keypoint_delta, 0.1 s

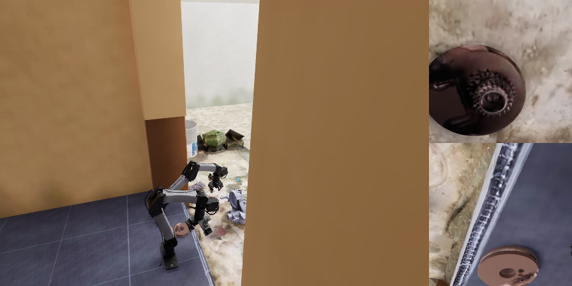R -102 1081 1153, -14 98 17, -78 -1 -63, 92. L 5 1252 1757, -7 98 18, 88 -3 48, 66. Camera 1357, 0 42 91, 100 0 0

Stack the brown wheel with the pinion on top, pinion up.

R500500500503500503496500497 L494557506491503492499498496
